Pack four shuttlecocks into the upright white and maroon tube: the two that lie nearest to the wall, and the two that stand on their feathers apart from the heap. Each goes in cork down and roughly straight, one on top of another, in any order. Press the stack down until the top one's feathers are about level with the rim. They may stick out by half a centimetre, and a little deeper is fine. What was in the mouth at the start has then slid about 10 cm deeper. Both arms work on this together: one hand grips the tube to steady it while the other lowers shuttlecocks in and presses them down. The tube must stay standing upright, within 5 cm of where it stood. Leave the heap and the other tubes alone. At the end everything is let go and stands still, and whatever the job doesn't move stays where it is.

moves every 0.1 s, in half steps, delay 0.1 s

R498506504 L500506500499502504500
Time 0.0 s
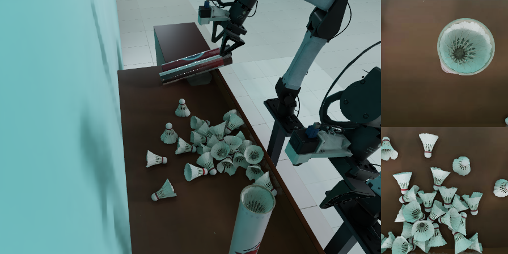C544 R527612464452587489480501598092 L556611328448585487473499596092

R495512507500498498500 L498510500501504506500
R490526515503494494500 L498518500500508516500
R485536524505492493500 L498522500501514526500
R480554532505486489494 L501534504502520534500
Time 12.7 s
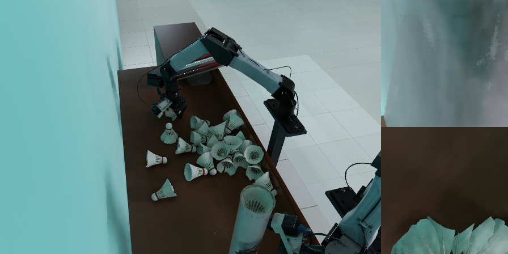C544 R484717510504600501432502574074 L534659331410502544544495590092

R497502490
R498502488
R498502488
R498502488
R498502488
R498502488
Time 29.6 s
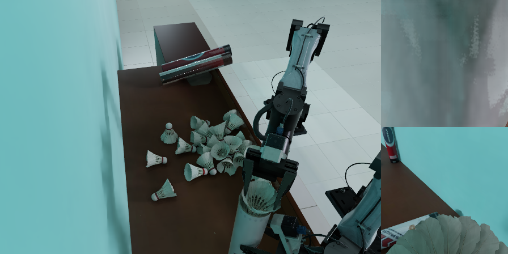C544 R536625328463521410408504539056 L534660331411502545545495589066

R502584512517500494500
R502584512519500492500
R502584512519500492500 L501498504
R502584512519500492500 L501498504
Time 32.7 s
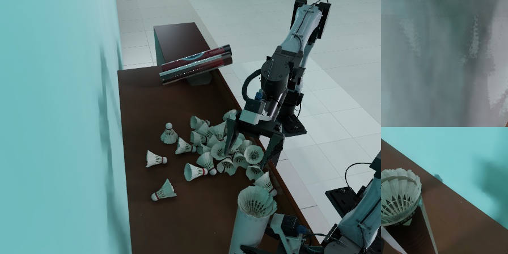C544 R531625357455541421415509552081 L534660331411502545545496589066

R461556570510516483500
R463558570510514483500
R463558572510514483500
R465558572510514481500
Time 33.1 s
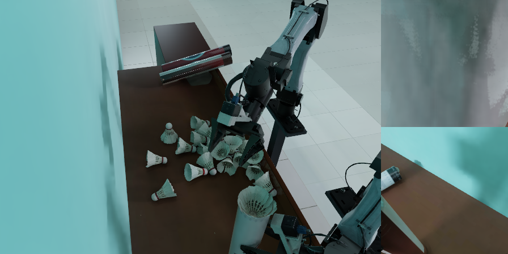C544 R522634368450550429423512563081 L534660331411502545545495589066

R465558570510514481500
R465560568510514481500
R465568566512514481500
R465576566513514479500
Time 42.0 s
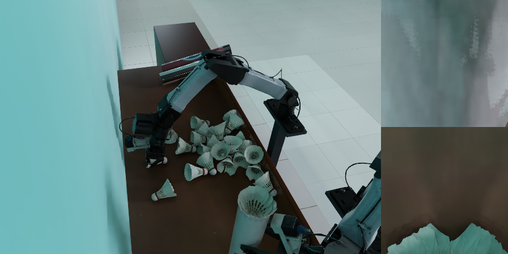C544 R467717436467594494489503599055 L534660331411502545545495589066

R519428496500496498500
R519388480495492505500
R503352460489490521500
R506332438484486530500
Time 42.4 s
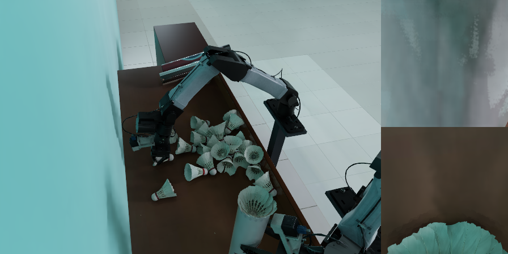C544 R474710437473596495488502599055 L534660331411502545545495589066

R499368441487486527500
R513384429485482524500
R530392425483480524500
R541376419481478526500
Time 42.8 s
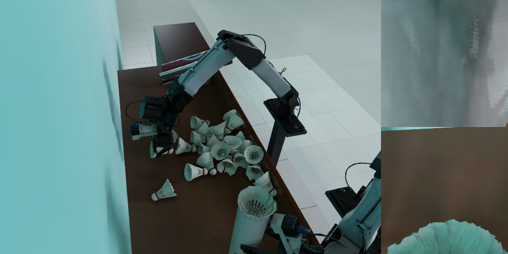C544 R476696430463592487481507598055 L534660331411502545545495589066

R536354406476476531500
R534348406476476533500
R540356408476476531500
R546364411476476529500
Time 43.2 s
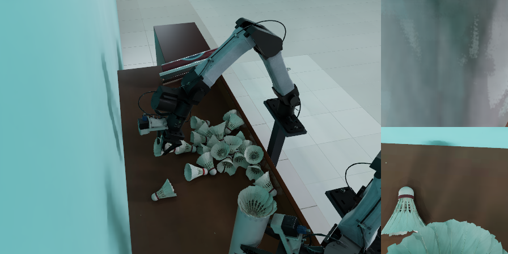C544 R482679417453584472468513594055 L534660331411502545545495589066

R548366411476476529500
R550364412476476529500
R549364414476478529500
R551364416476478529500
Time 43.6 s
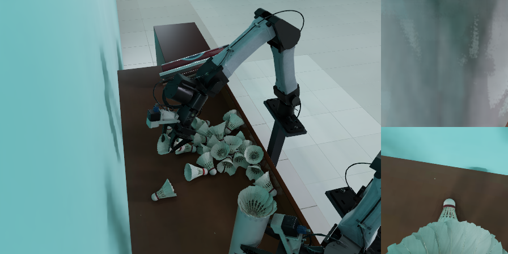C544 R488663404447574458455517588055 L534660331411502545545495589066

R553366416476478527500
R557366419474478527500
R557364419474478527500
R559362421474478527500
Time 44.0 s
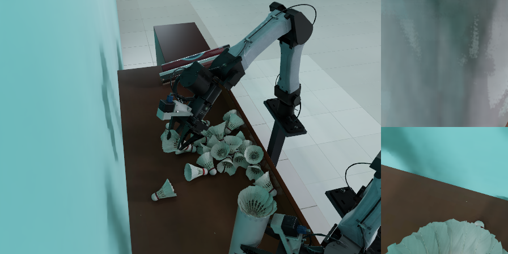C544 R495647391444562445442518580055 L534660331411502545545495589066

R559360421474478527500
R555352420472478529500
R538372442477484525500
R538362442474484527500
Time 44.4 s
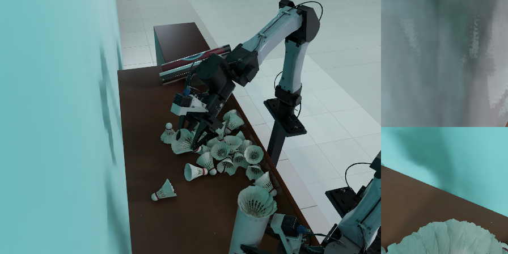C544 R502636380445552435432518571055 L534660331411502545545495589066

R544352437472484529500
R539370449477486525500
R543358447474484527500
R546350443474482529500
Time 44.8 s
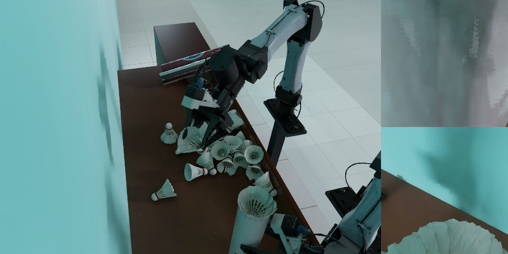C544 R506627372447544428426517565055 L534660331411502545545495589066

R540366455477486525500
R547362448477484525500
R552362444476482527500
R559354431474480529500
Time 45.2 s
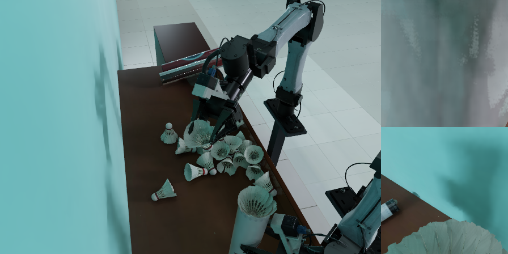C544 R510615364448534421420515559055 L534660331411502545545495589066

R562368427474480529500
R558406427479482523500
R556440427486486518500
R556464425488488515500
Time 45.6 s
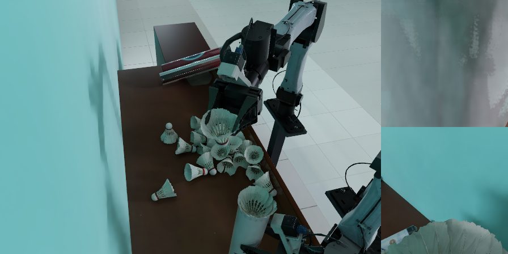C544 R519599350456517412412510546055 L534660331411502545545495589066

R554468428488492515500
R536466454489496511500
R531464462489498511500
R529460463489500511500
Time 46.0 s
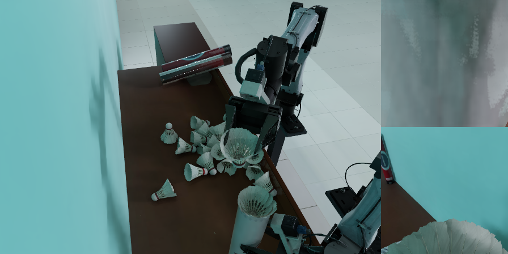C544 R526601340460514410409507542055 L534660331411502545545495589066

R533460460489498511500
R528464469489498509500
R523462477489500509500
R519460478489500507500
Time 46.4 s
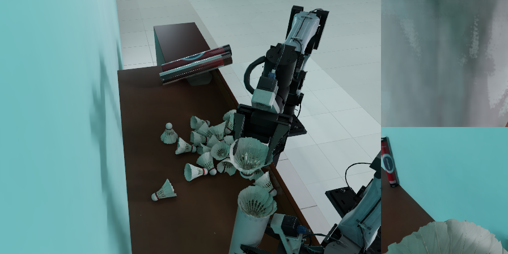C544 R529601335461511409408506540055 L534660331411502545545495589066

R523462477489500507500
R521462478489500507500
R520462482491500507500
R516460486491500507500
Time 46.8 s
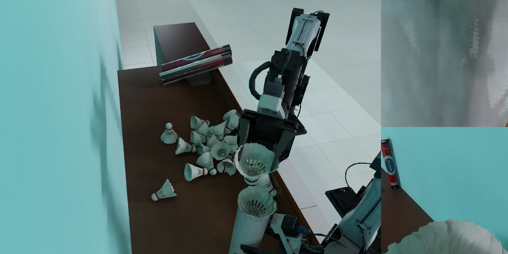C544 R531602331461510408408505539055 L534660331411502545545495589066

R516458486489500507500
R518458486489500507500
R518460486489498505500
R515460490489500505500
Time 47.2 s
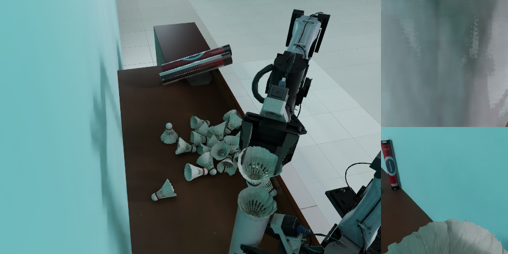C544 R532602330462509408408504539055 L534660331411502545545495589066

R513458494489500505500
R513458496491500505500
R513460496491500505500
R513458496491500505500
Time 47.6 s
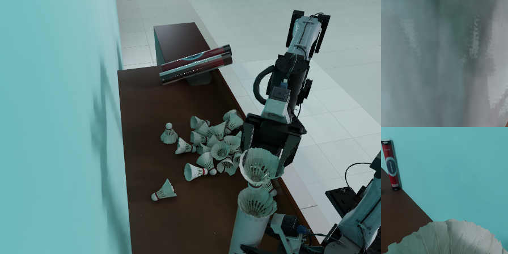C544 R532602329462508408408503539055 L534660331411502545545495589066

R511460495492500503500
R511460495492500503500
R511462495492500503500
R512464498492500503500
R512464498492500503500
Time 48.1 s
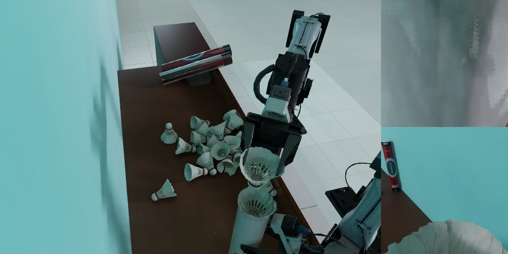C544 R532601329462508408408503539055 L534660331411502545545495589066

R512464498492500503500
R512466498492500503500
R512466498492500503500
R510466497494500503500
R506468499494500501500
R506468499494500501500
R506474499
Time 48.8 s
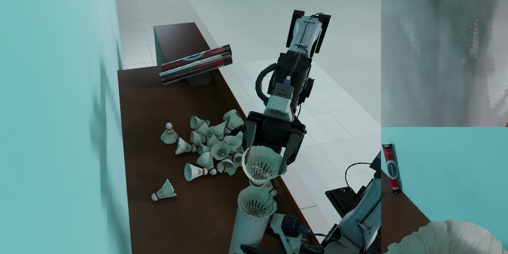C544 R533600329462506408408503538055 L534660331411502545545495589066

R506478499
R506478499
R506478499
R506482499
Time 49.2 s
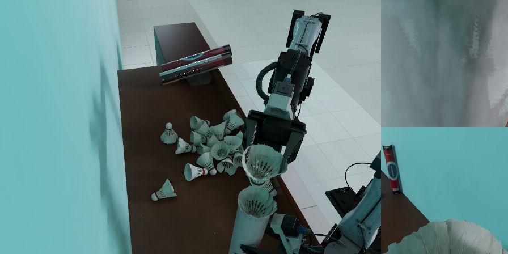C544 R533599329462506408408503538055 L534660331411502545545495589066

R506486499
R506486499
R506486499
R506486501
R504488501
R502492500
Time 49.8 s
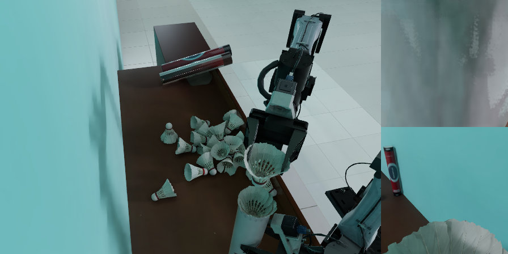C544 R534598328462505408408503538055 L534660331411502545545495589066

R500492502
R502492502
R502504500
R502514500
R504540499
R504574499
R504600501506500497500
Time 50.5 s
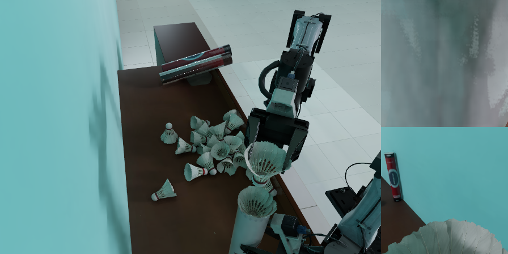C544 R534600328462501408408503538055 L534660331411502545545495589066

R504602501506500497500
R502602500506500497500
R502606500506500497500
R502608502506500497500
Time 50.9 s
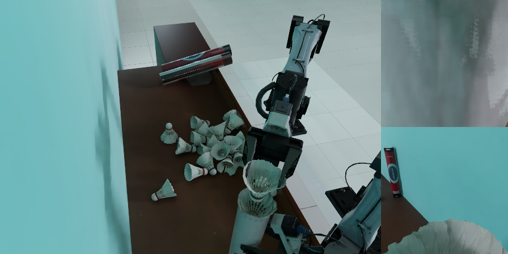C544 R534611328462500407408503538055 L534660331411502545545495589066

R502602502509500495500
R502582502509500495500
R501568504506500497500
R501562504
